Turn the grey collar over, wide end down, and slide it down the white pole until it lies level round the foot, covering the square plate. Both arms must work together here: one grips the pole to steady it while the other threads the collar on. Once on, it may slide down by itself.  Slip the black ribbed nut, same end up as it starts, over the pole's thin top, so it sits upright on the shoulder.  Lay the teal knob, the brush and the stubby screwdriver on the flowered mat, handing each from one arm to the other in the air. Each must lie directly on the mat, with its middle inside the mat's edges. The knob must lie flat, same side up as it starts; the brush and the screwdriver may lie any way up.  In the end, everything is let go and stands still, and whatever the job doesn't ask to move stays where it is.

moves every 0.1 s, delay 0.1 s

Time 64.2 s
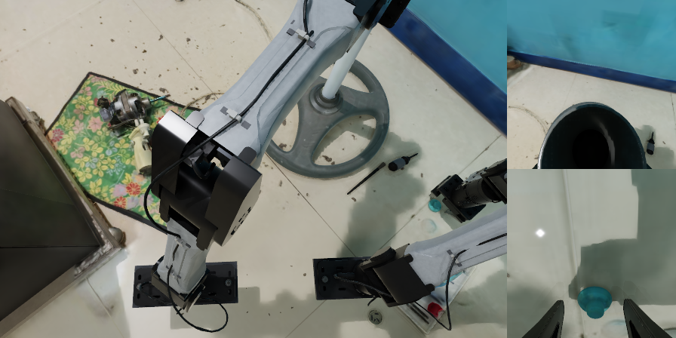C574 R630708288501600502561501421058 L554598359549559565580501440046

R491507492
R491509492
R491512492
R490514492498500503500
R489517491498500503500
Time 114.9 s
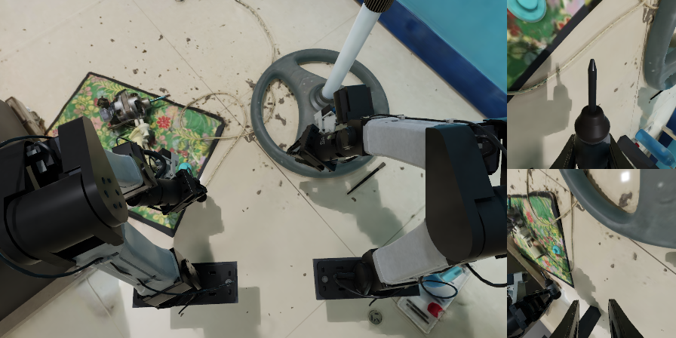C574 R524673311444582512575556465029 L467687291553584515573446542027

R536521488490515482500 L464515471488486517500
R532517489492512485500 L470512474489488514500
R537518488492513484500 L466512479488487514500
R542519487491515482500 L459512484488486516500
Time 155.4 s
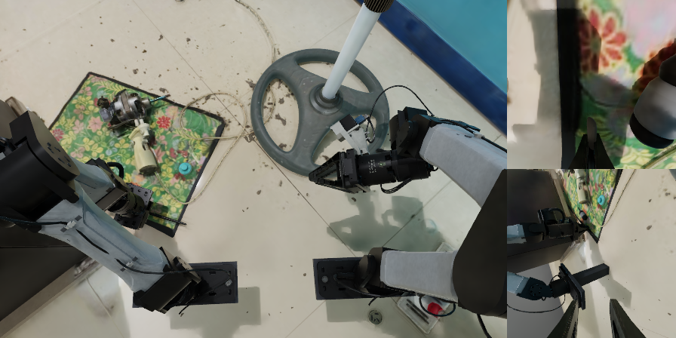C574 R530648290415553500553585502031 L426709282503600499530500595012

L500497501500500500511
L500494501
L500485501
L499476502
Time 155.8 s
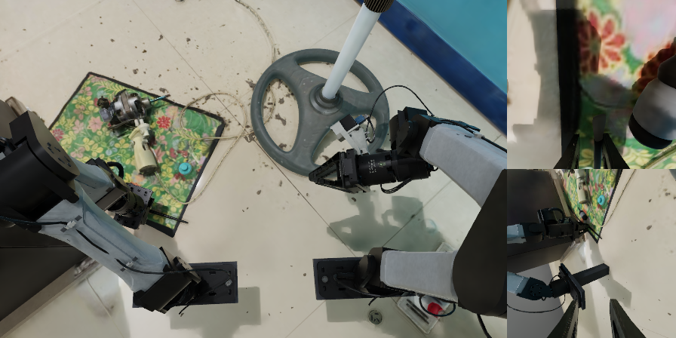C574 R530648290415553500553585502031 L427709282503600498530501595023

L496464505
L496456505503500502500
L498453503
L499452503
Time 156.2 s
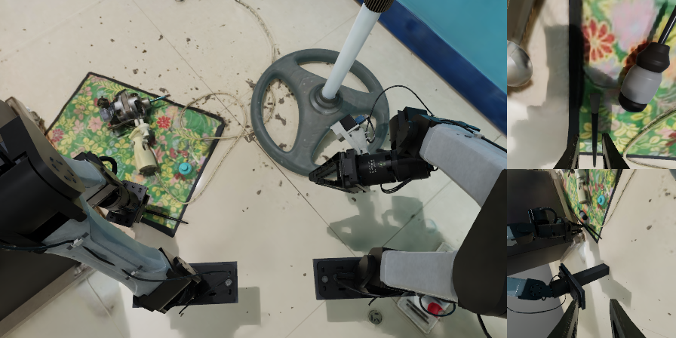C574 R530648290415553500553585502031 L426698282504600498530501595023

L499452502
L497452504503500502500
L494466508504500503500
L493481509504500503500
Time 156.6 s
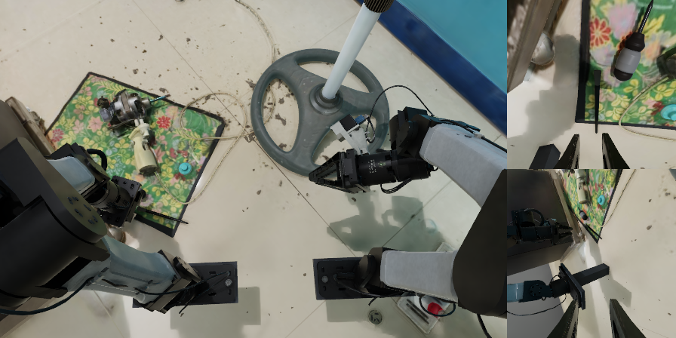C574 R530648290415553500553585502031 L427683282504600498530501595023

L497492504
L500494502
L499494503
L499494503
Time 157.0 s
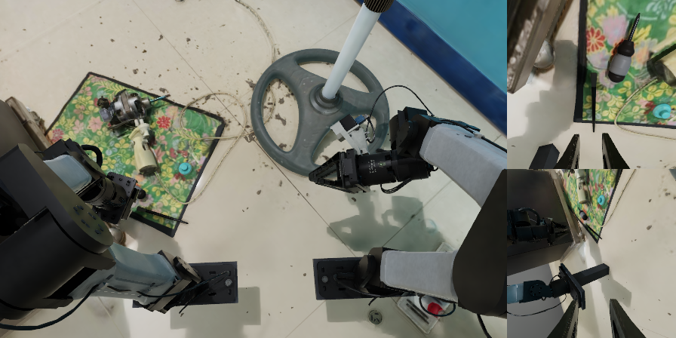C574 R530648290415553500553585502031 L426682282503600498530501595023

L499494503
L499494503
L499494503
L499494503
L498494503
L498494504
L498496503
L499497502
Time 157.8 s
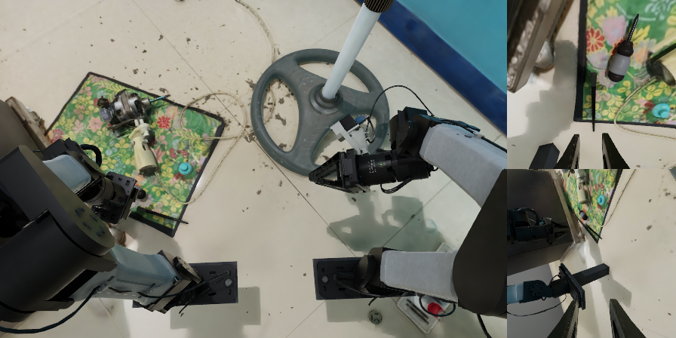C574 R530648290415553500553585502031 L426681283503600499530501595023

L499497502
L499497502
L499497502
L499497502
L499497502
L499498502
L500499502
hold
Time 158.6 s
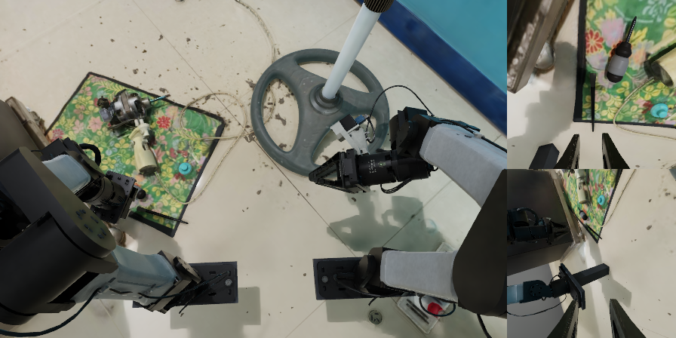C574 R530648290415553500553585502031 L426681283502600499530500595023

hold
hold
hold
hold
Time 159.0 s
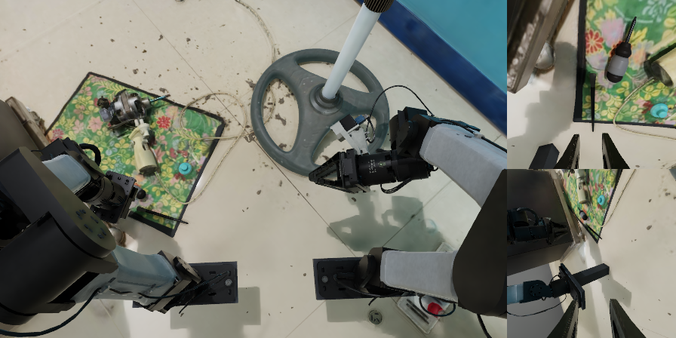C574 R530648290415553500553585502031 L426681283502600499530500595023

hold
hold
hold
hold
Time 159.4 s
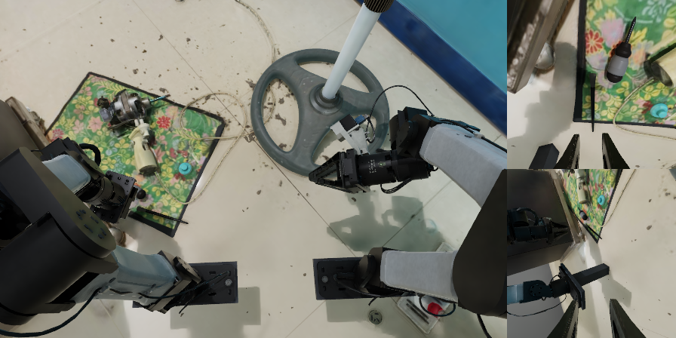C574 R530648290415553500553585502031 L426681283502600499530500595023

hold
hold
hold
hold
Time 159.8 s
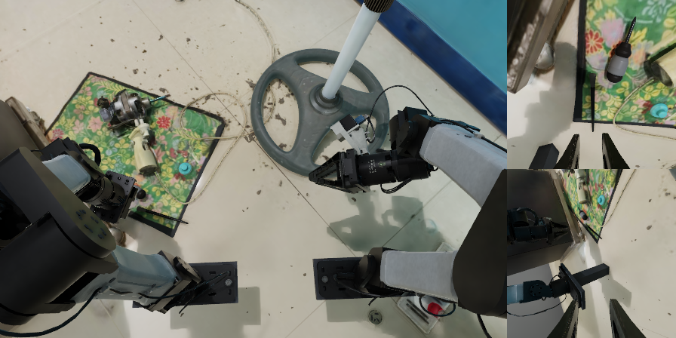C574 R530648290415553500553585502031 L426681283502600499530500595023

done
